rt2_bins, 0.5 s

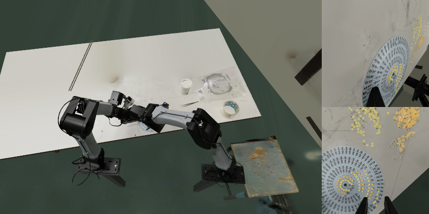R 231 34 48, 32 -15 -94, -52 -85 -4, 24. L 269 139 14, 11 -71 -70, 6 -70 72, 0. Camera -182 4 1000, 48 1 -88, 6 -100 2

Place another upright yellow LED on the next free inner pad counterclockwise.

0 144 124 129 122 128 200 187 128 128 128 128 128 128 255
